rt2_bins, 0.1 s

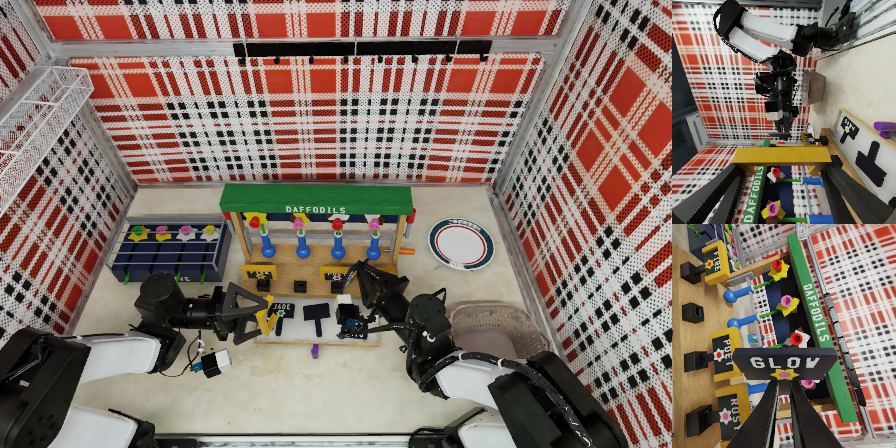R 309 -122 200, 84 55 -1, 16 -23 96, 13. L 206 68 204, -5 -100 0, -3 0 -100, 77. Camera -130 -72 877, 64 1 -77, 0 -100 -1

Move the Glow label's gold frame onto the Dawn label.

0 137 112 127 141 138 116 255 128 128 128 128 128 128 155
